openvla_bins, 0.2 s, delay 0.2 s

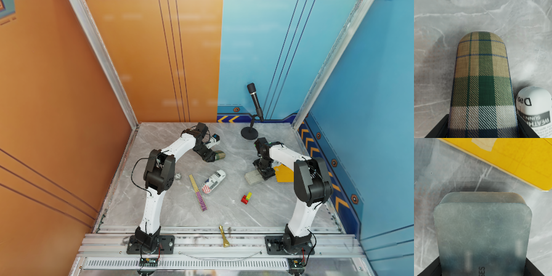R 308 201 946, 12 63 77, 39 68 -62, 65. L 17 110 972, 44 52 73, 58 46 -67, 61. Camera 880, 0 -65 -76

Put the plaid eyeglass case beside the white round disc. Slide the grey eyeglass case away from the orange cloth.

128 134 133 127 131 131 159 96 148 111 137 67 94 148
